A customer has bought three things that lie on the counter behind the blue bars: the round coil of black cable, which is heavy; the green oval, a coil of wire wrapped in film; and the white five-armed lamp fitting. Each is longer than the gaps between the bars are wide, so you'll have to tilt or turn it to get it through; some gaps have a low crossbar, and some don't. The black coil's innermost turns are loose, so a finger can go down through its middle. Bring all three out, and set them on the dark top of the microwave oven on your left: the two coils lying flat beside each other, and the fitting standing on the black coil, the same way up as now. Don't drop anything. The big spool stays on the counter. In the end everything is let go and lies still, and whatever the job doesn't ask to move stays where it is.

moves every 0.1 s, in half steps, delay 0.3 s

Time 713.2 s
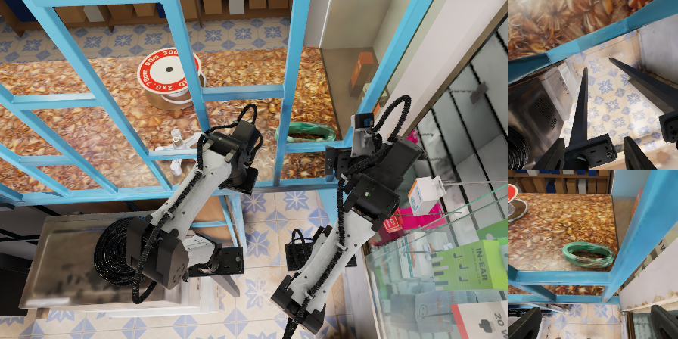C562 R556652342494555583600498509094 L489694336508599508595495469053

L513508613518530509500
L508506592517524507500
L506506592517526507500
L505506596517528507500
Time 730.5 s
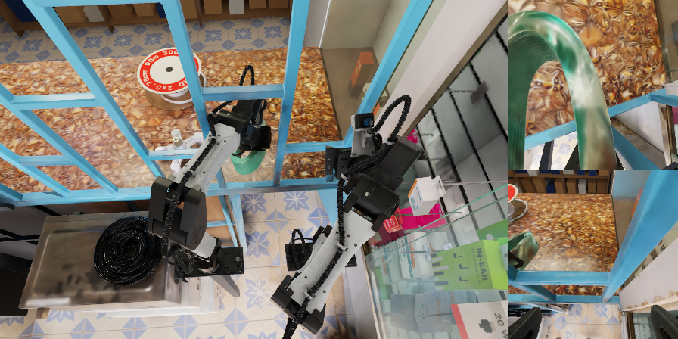C562 R556652342494555583600498509094 L505689369535587534594469484016

L481492426482482501490
L478492424482484501490
L476494421482484501490
L473490405480484501490
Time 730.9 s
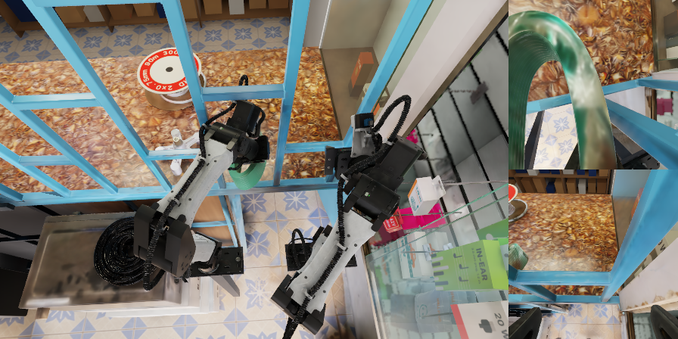C562 R556652342494555583600498509094 L505684356538587531592462493016

L476492421482486503490
L468492424482484503490
L460496421479482505490
L454492410479482505490
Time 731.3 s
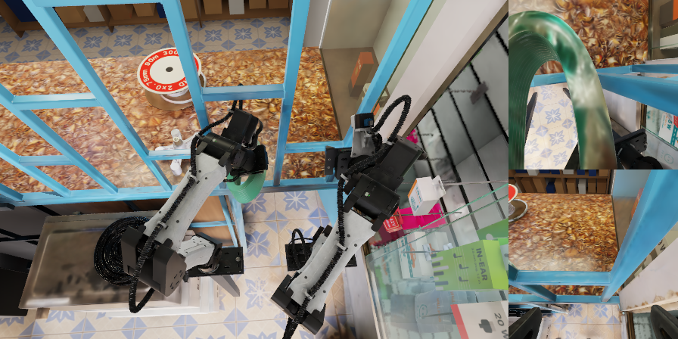C562 R556652342494555583600498509094 L504681345542586528590457498016

L461496427481486507490
L451496431481482509490
L441496432479478509490
L443496442483478511490
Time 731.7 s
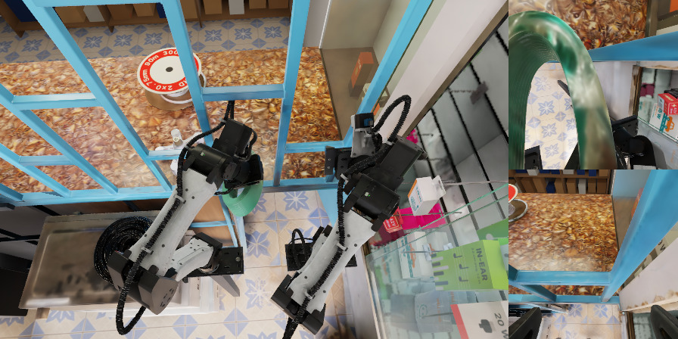C562 R556652342494555583600498509094 L501677334544586526588454504016

L427490448485472510490
L419488458488468512490
L401492477489462518490
L397492485491464522490
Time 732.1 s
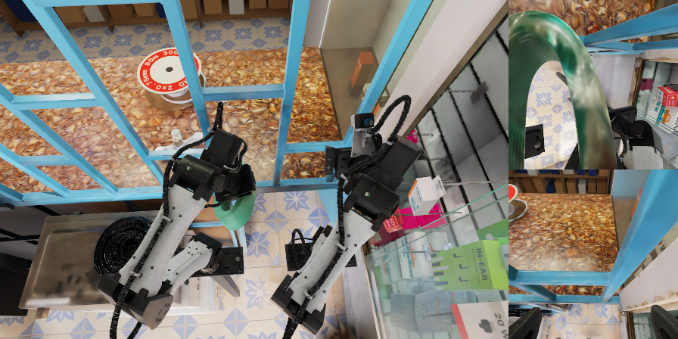C562 R556652342494555583600498509094 L495676325543587524587453512016

L421498488491476522490
L426506491491484522490
L421510498489488524490
L413512503490484526490
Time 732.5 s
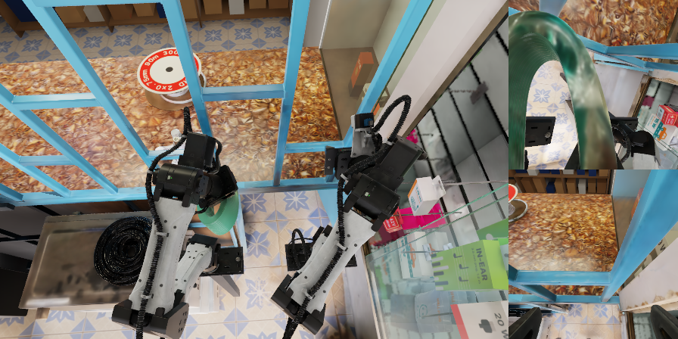C562 R556652342494555583600498509094 L482674325535589530583456533016

L411514497490490526490
L410518493486496526490
L411518489486496524490
L412520479483500523490
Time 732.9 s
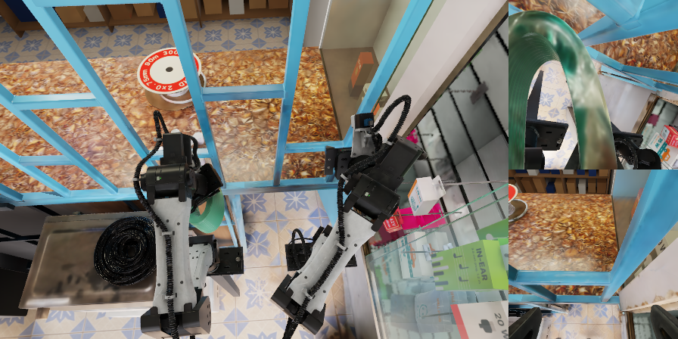C562 R556652342494555583600498509094 L471675327526590535581460543016

L411522471481504523490
L416522466481504519490
L417524462480510517490
L417524460480512515490
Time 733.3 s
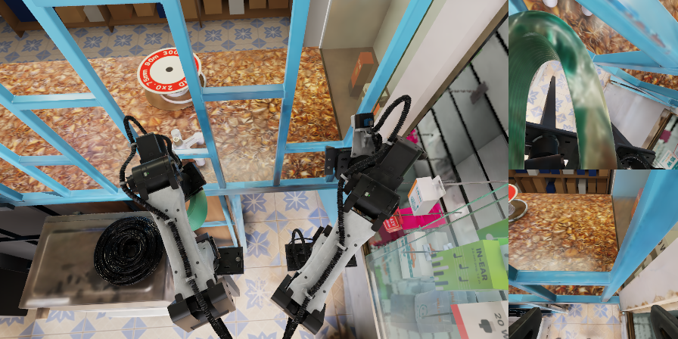C562 R556652342494555583600498509094 L455677328514592536580468550016

L421524459482514513490
L422524465483518511490
L419522470487520510490
L413522475489520510490
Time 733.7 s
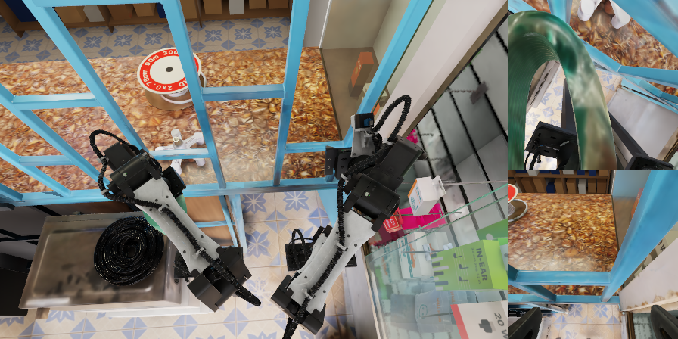C562 R556652342494555583600498509094 L442680325508594533581475553016

L435512482491518507490
L435510486495520509490
L429508486499518508490
L414514483499516506490
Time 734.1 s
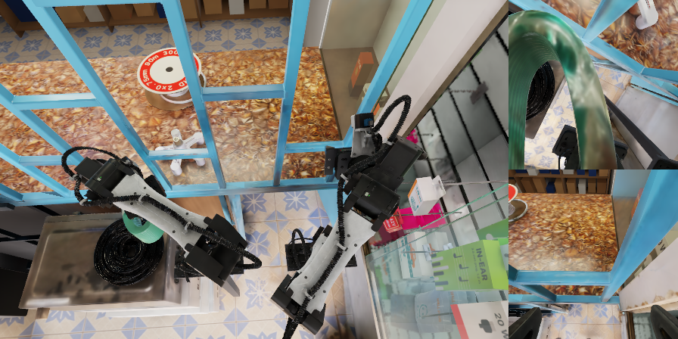C562 R556652342494555583600498509094 L430684321507595530583478551016

L429512484497514505490
L429514486499518506490
L429516486503518506490
L418520482503518506490
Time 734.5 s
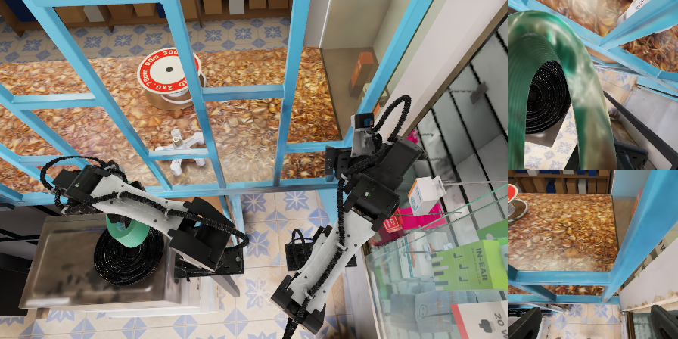C562 R556652342494555583600498509094 L417687320505595531587480546016

L433518486501516504490
L435520486503516504490
L433522486505516503490
L422528481507516503490
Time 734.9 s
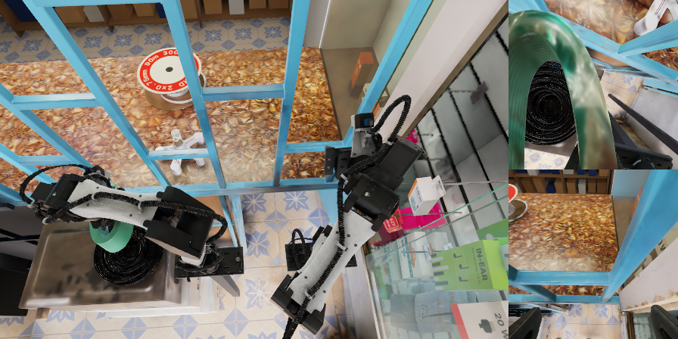C562 R556652342494555583600498509094 L407690318504594534590482540016

L437526483504514501490
L441528485505516503490
L439528483507516503490
L430536480509516503490
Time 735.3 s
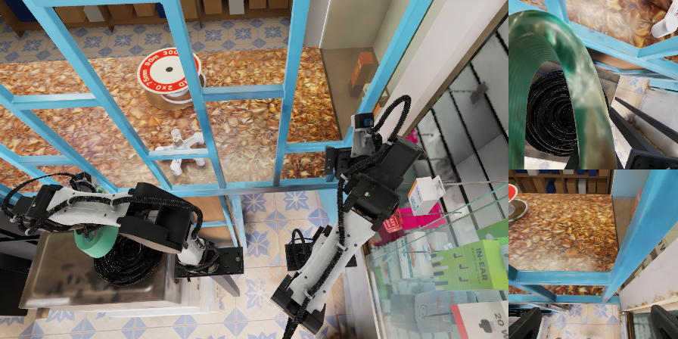C562 R556652342494555583600498509094 L394695315503593537593483534016

L441532483506512501490
L445536484508514501490
L445536484510516502490
L436544479512516502490
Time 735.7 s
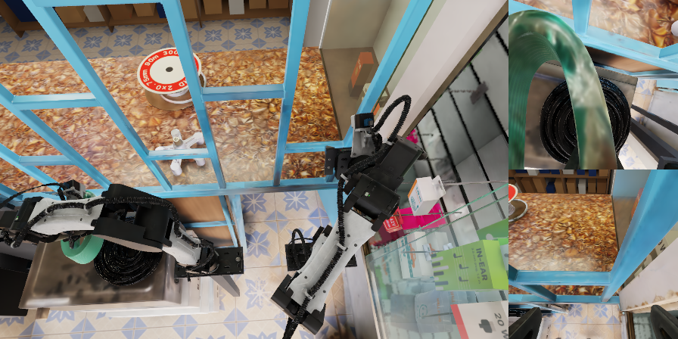C562 R556652342494555583600498509094 L385700313502591541595485529016

L451540481508512501490
L453542483510512502490
L453542485512514502490
L443550482515516504490
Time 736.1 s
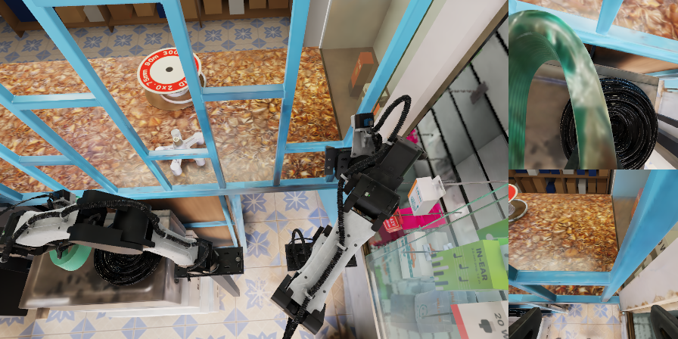C562 R556652342494555583600498509094 L375706310500589545597488523016

L455546483512512500490
L459550484512512502490
L461552486514512502490
L453560483517514504490
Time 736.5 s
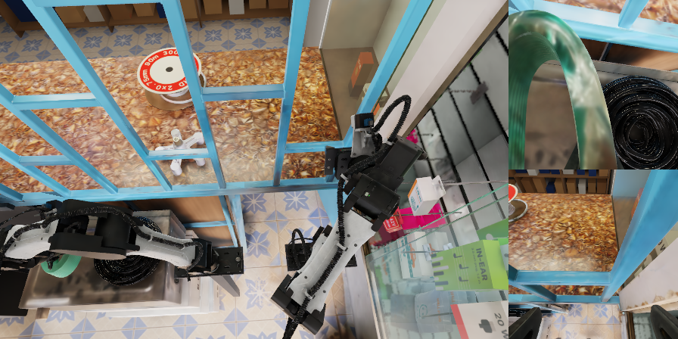C562 R556652342494555583600498509094 L366713306498587549598492518016

L465554485514512500490
L474560488512510500490
L480562491514510500490
L479564493514510502490
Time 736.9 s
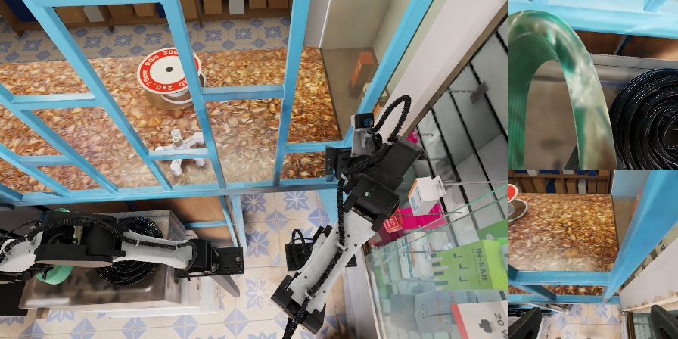C562 R556652342494555583600498509094 L356723302496584554599497512016

L487550496512508498490
L498546498509504495490
L503538504507504495490
L503540506507504493490
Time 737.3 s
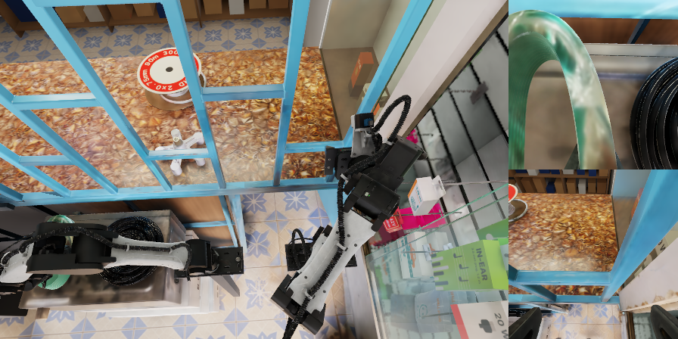C562 R556652342494555583600498509094 L352731300495582557600500509016

L507544505507502491490
L511542504506502489490
L513532504506500489490
L515526504506500489490
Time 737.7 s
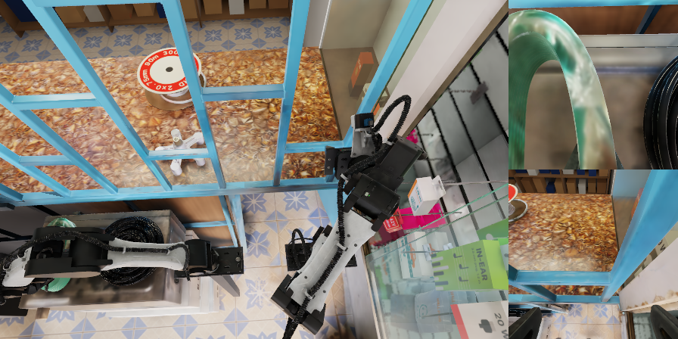C562 R556652342494555583600498509094 L350736299494581558600503507016

L517528506506500489490
L519532505508500487490
L523538507508500485490
L527538506508500485490
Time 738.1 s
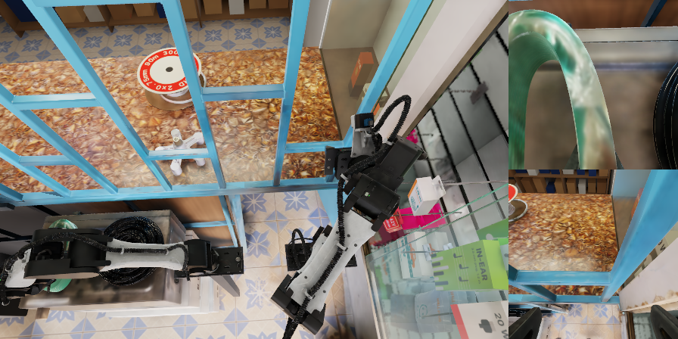C562 R556652342494555583600498509094 L349739299493581558600504507016

L527532506506500485490
L527524506506500485490
L529524506507500483490
L531524507507500483490
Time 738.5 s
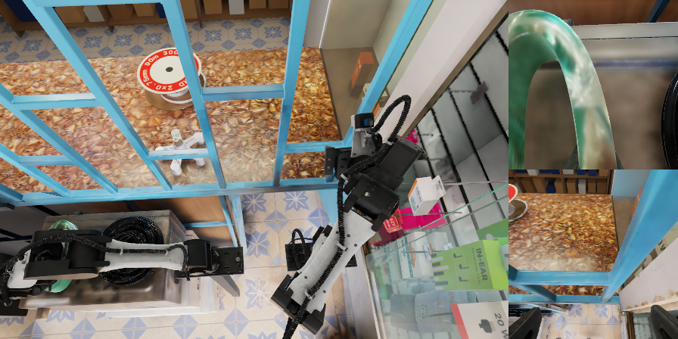C562 R556652342494555583600498509094 L348741299492581559600505507016

L533524507507500481490
L531520505506500483490
L527512506504500485490
L521502505502500490490
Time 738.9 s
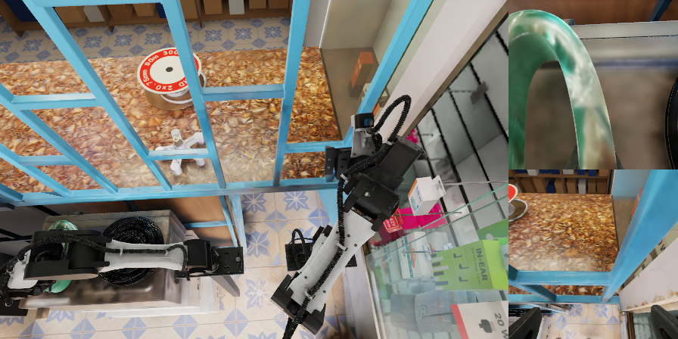C562 R556652342494555583600498509094 L348742299492580559600505507016

L515498504503500493490
L510498502
L506500501
hold
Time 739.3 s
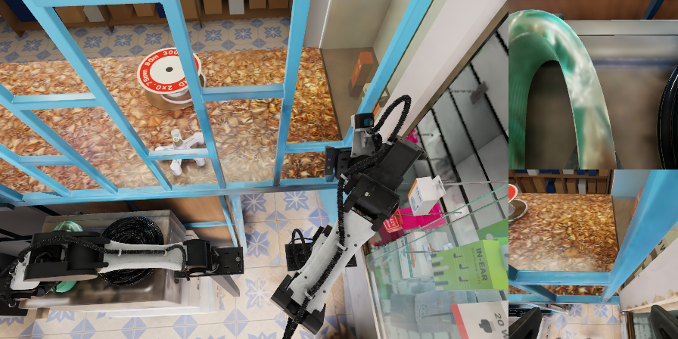C562 R556652342494555583600498509094 L351744300496580560600500507016

hold
hold
hold
hold
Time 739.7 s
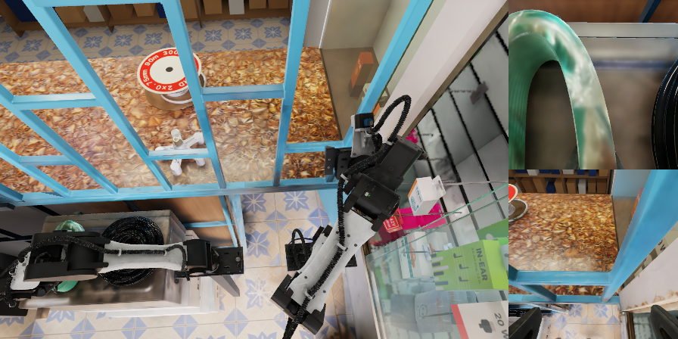C562 R556652342494555583600498509094 L352744300497579561600498507016

hold
L498500500500500500528
L498500500500500500528
L498500500498500500522
L499504494
L501504494494500499500
L499504494494500499500
L499490494494500499500
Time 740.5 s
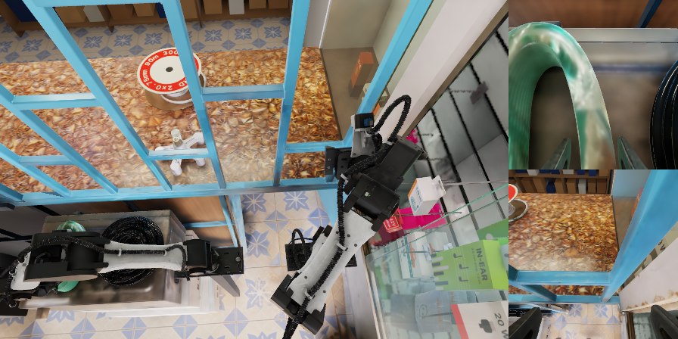C562 R556652342494555583600498509094 L352743301497578563600499506042

L499476494
L499444494
L497414496
L506378501492500501500
L515354508490502503500
L539344520488502502500
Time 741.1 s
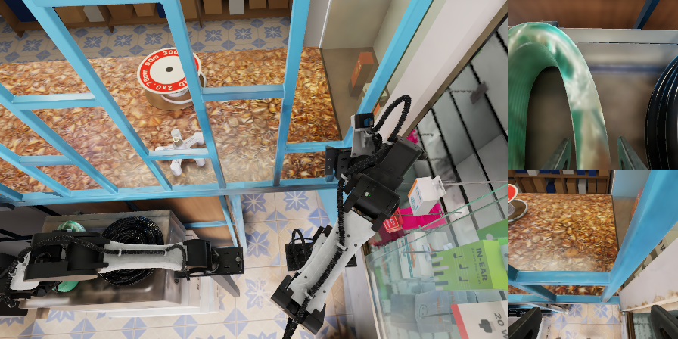C562 R556652342494555583600498509094 L353742301499578563600496506042

L559350531486502498500
L585364542483502493500
L604378545482500489500
L613392541482498489500
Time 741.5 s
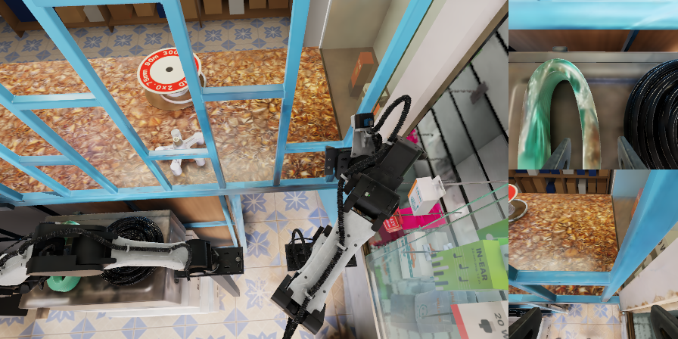C562 R556652342494555583600498509094 L355719302496580560600501505042

L617396537482496489500
L619400535480494491529
L620404532481494493529
L628412529483492494515
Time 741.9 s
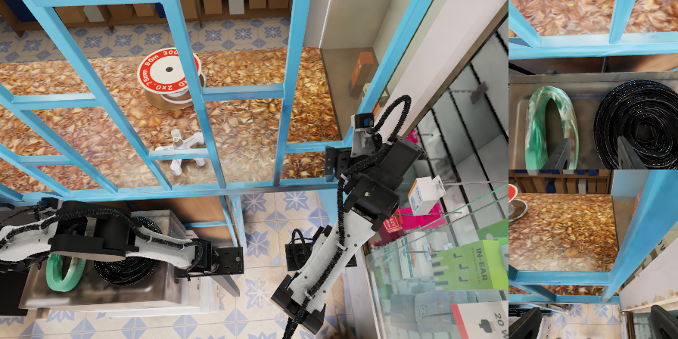C562 R556652342494555583600498509094 L367702309498583556600500503042

L631418525483492494500
L620436518485490494500
L605450512485490496500
L594462508487490496500
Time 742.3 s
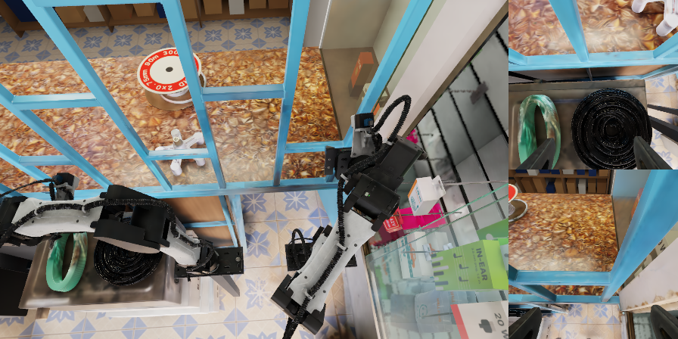C562 R556652342494555583600498509094 L385685316498586551600502502070

L569478502489490496500
L567476502490490498500
L571476501490492500500
L584470506490492501500
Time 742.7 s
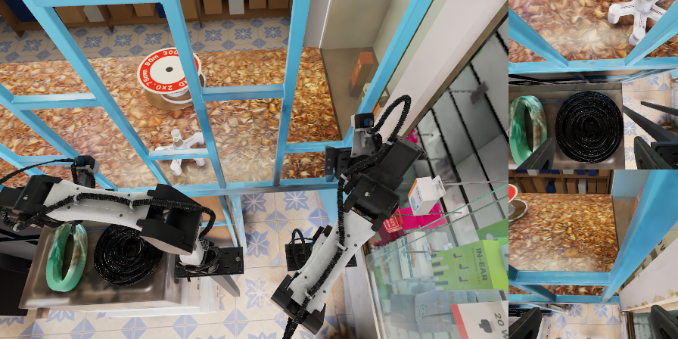C562 R556652342494555583600498509094 L402675320496588548600503503070

L569474500492492501500
L569478500492492501500
L569482502492490501500
L580478506492492503500
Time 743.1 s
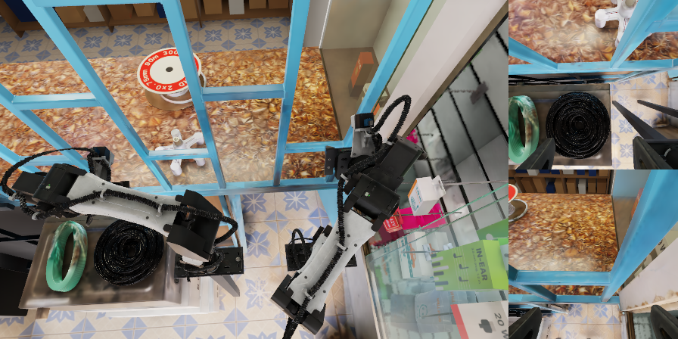C562 R556652342494555583600498509094 L411670322495588546600504503070

L563482501494490503500
L557482505494488503500
L557484516496488501500
L552484520496490503500
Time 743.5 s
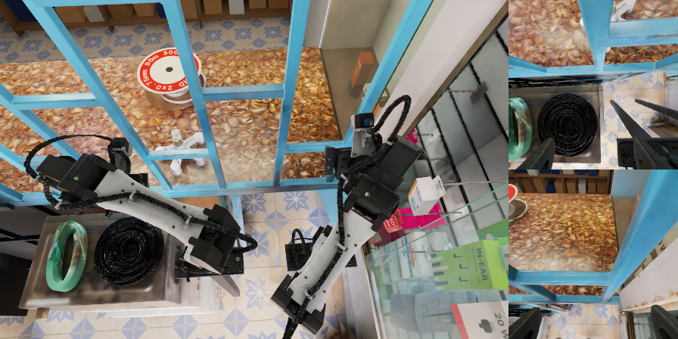C562 R556652342494555583600498509094 L423666325495589546600505502070

L550480525501486504500
L545476532501482504500
L531478528503482506500
L514476536505478507500
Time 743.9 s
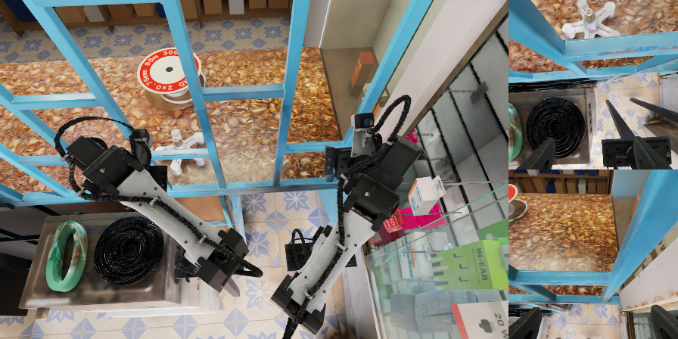C562 R556652342494555583600498509094 L435663329498589545600503499070

L501476548509476509500
L495478576512480510500
L482482598514478510500
L470484598514476510500
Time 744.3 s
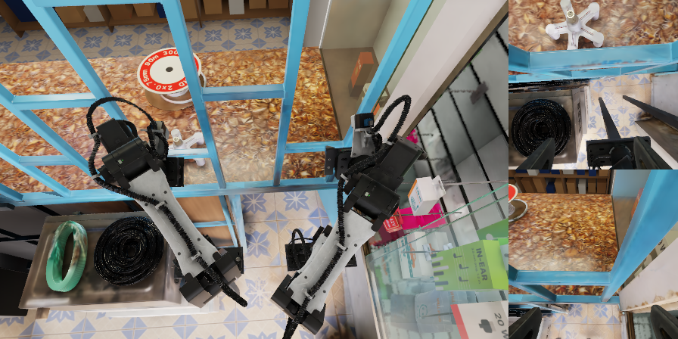C562 R556652342494555583600498509094 L445663333501591541600499499070

L464490607514476510500
L462492611516476512500
L467490614520478513500
L465494617522476513500
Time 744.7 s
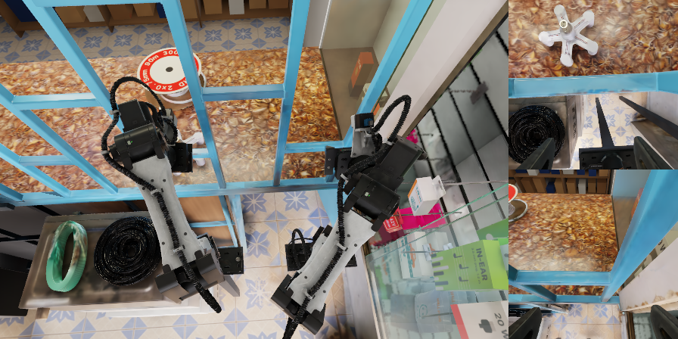C562 R556652342494555583600498509094 L448664342502592539600497502070

L463500619522474511500
L461502617520472511500
L459508617520470511500
L459510615522468511500
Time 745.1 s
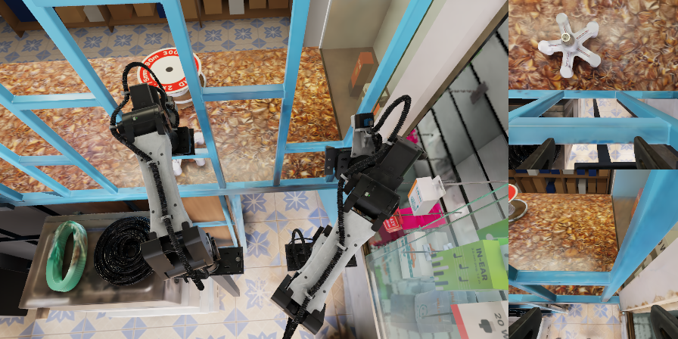C562 R556652342494555583600498509094 L447668355501593537600496508070

L457514616522466511500
L463500593522474511500
L459506589520470511500
L455512588520466513500
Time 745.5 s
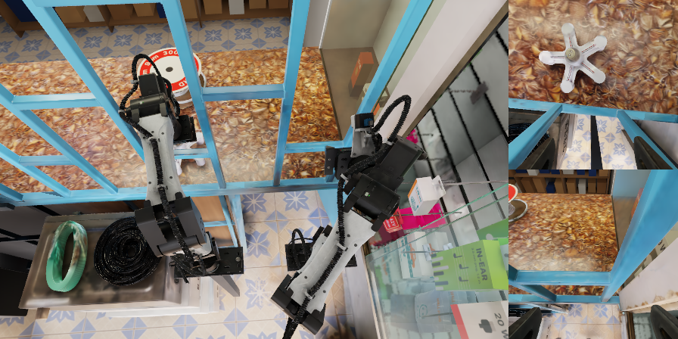C562 R556652342494555583600498509094 L444675367498593536598495519070

L451518592520464513500
L446532587518458513500
L440538582516454514500
L442534571516456514500
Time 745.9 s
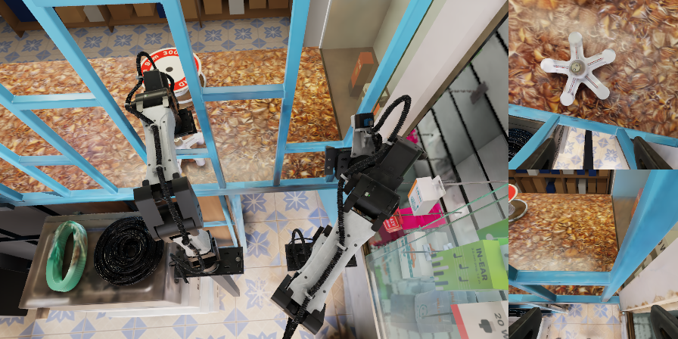C562 R556652342494555583600498509094 L441681376494593535595495530070

L443546561514456514500
L444548555515456516500
L446544547513460516500
L453546539512466514500
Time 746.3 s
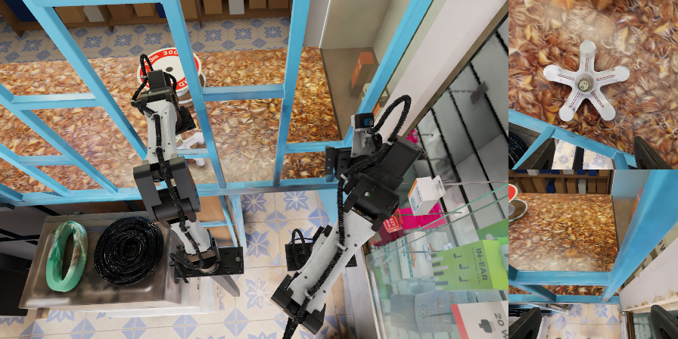C562 R556652342494555583600498509094 L436690383488594533589496546070

L459540535512474514500
L464534532512478514500
L466528531512482514500
L468524529512484514500
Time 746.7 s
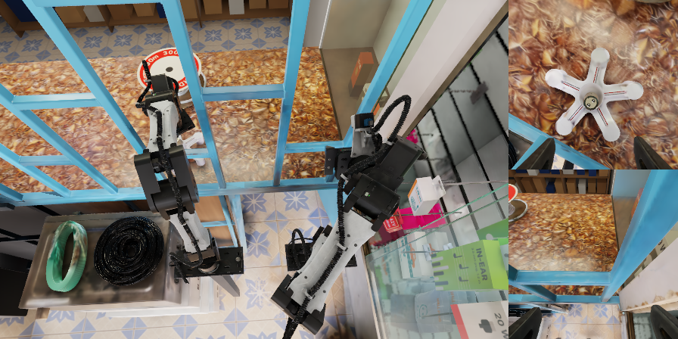C562 R556652342494555583600498509094 L432699386482594530581497559070

L472516527512486514500
L473514524510488515500
L473514524510488515500
L475518522508490513500
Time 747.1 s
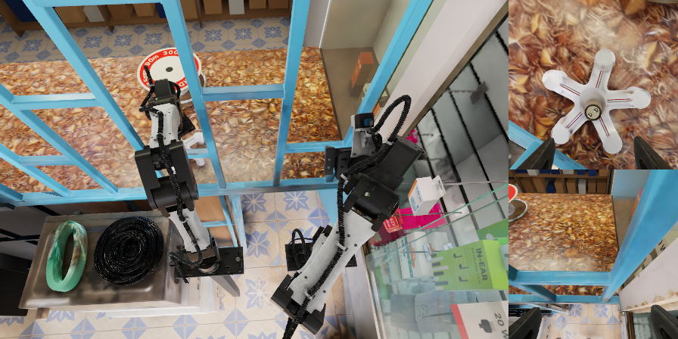C562 R556652342494555583600498509094 L431703387481594530579497562070

L475522520508490513500
L477518520508490513500
L477512520510490513500
L475504522510490513500
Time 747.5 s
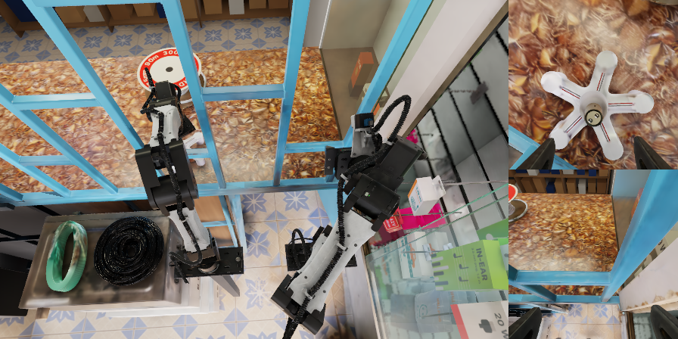C562 R556652342494555583600498509094 L430705388480593530578497563070

L475502522510492513500
L477502520508492513500
L477502520508492513500
L480502517508492511500
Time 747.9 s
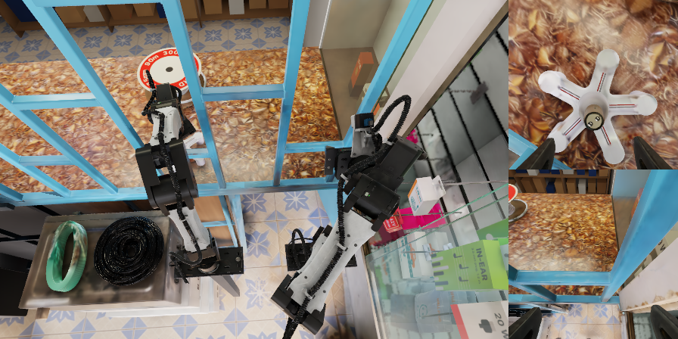C562 R556652342494555583600498509094 L430707388480593530578497563070

L486498512507494509500
L491496509505496505500
L495496507
L499496504
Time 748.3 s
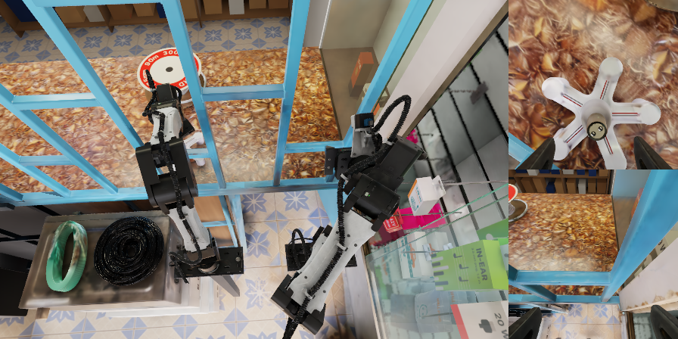C562 R556652342494555583600498509094 L428708389475592531576498565070

hold
hold
hold
L502510502
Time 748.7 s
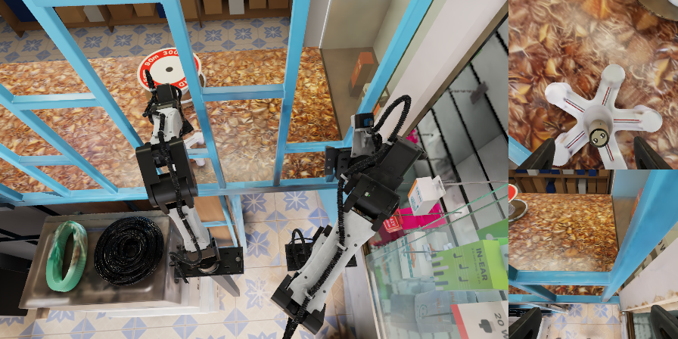C562 R556652342494555583600498509094 L427707390473591532575499566070

L502522502
L504540501
L506554499
L506546497
L506538501
L507530505
L507530505
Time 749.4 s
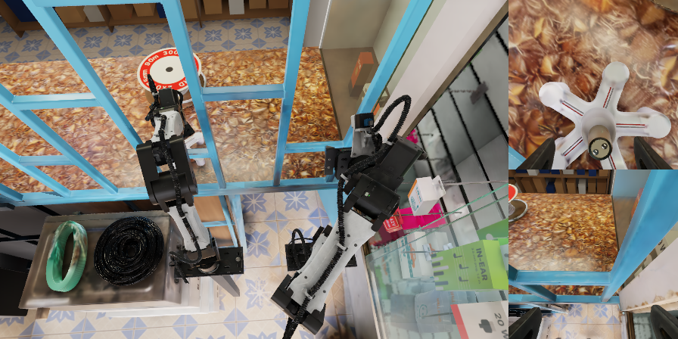C562 R556652342494555583600498509094 L427713390473591531575499567070

L509530503
L508522501
L508518501
L508518501
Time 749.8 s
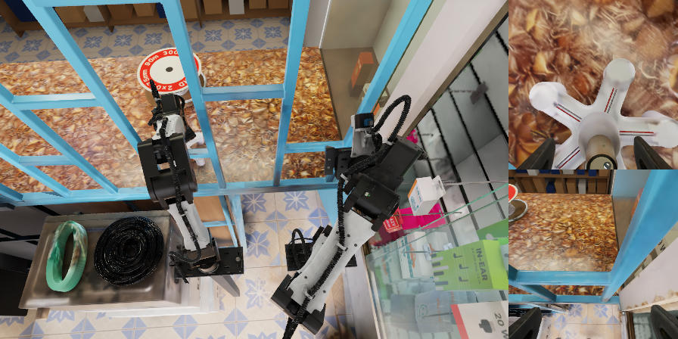C562 R556652342494555583600498509094 L427718390473591532574499567070

L508524499
L510526497
L508522497
L508514499
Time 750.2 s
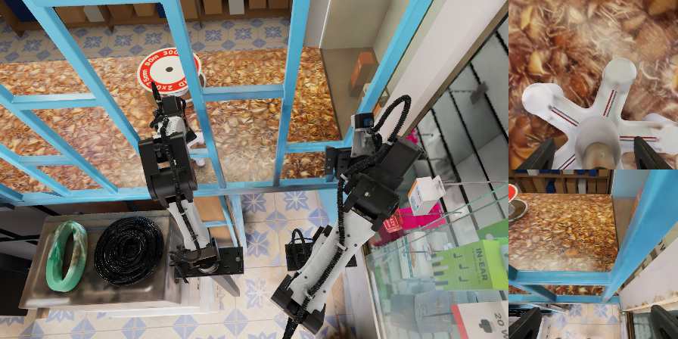C562 R556652342494555583600498509094 L427720390473591532574498567070

L506508499
L508506497
L507506495
L507506495
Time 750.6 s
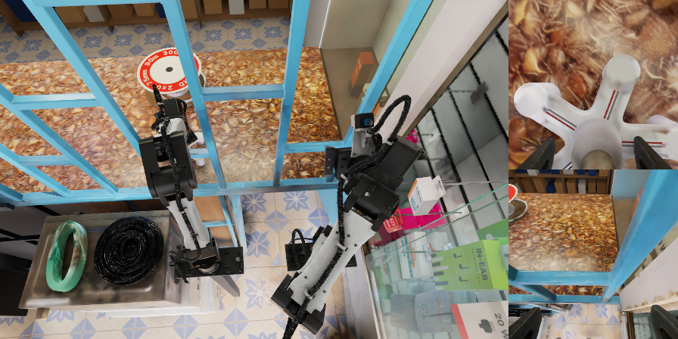C562 R556652342494555583600498509094 L427722390473591532574498567070

L507506495
L504504497
hold
hold
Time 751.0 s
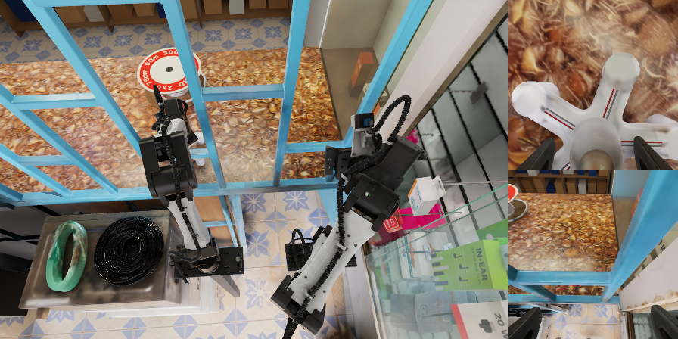C562 R556652342494555583600498509094 L428723390473591532575499567070

hold
L500500500500500500460
L500500500500500500460
L500500500500500500460
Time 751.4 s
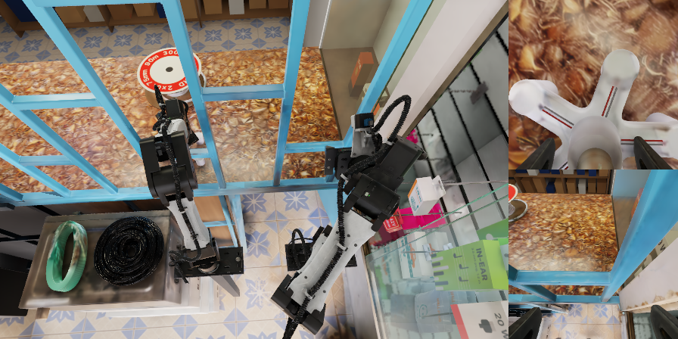C562 R556652342494555583600498509094 L428723390473591532575499566070

L500500500500500500462
L500500500500500500462
L500500500500500500462
L500488500
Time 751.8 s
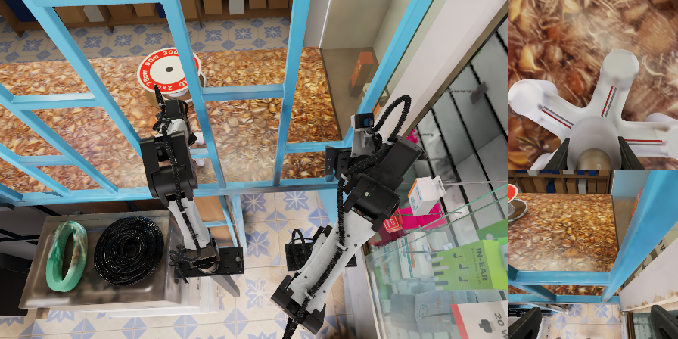C562 R556652342494555583600498509094 L428723390473591532575499566039

L500476500
L500460500
L500444500
L500432500
L499424504
L499428506507502503490
